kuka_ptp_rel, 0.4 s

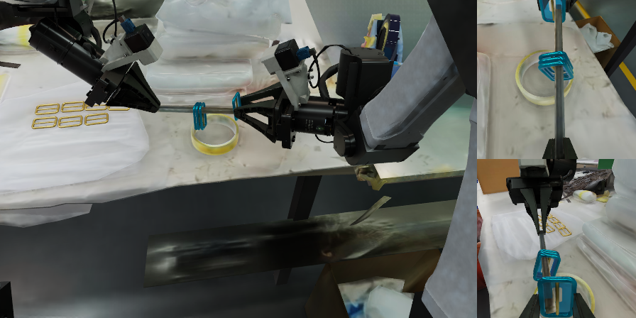R joints 8 114 40 53 -63 -16, 373 -31 97, 31 94 -15, 95 -32 -3, 28. L joints 3 131 102 -77 50 110, 393 122 80, -14 -78 -61, -99 16 2, 7. Camera -74 -12 484, 66 -2 -75, 0 -100 3

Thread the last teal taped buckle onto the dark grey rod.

R: PTP_REL {A1 1.38, A2 1.75, A3 3.43, A4 -3.61, A5 -1.69, A6 -1.78}
R: GRIP(0.0)
L: PTP_REL {A1 -0.04, A2 -0.01, A3 -0.10, A4 0.11, A5 0.03, A6 -0.01}
L: GRIP(0.0)
